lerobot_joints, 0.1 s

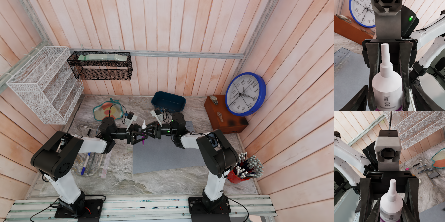R joints 26 105 49 53 -64 30, 311 19 204, -1 100 -2, 84 0 -54, 26. L joints -23 104 42 60 67 -31, 298 9 187, 0 -100 -2, -84 -1 54, 65. Camera -105 -59 853, 64 -5 -77, -3 -100 4
{"right_j1.pos": 26.4, "right_j2.pos": 105.0, "right_j3.pos": 49.0, "right_j4.pos": 53.2, "right_j5.pos": -64.3, "right_j6.pos": 29.9, "right_grip.pos": 28, "left_j1.pos": -22.9, "left_j2.pos": 103.6, "left_j3.pos": 41.6, "left_j4.pos": 60.4, "left_j5.pos": 67.2, "left_j6.pos": -30.9, "left_grip.pos": 72}

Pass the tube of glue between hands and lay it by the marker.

{"right_j1.pos": 25.8, "right_j2.pos": 104.7, "right_j3.pos": 49.2, "right_j4.pos": 53.5, "right_j5.pos": -63.4, "right_j6.pos": 29.6, "right_grip.pos": 22, "left_j1.pos": -22.9, "left_j2.pos": 104.6, "left_j3.pos": 41.0, "left_j4.pos": 62.7, "left_j5.pos": 66.4, "left_j6.pos": -30.5, "left_grip.pos": 72}
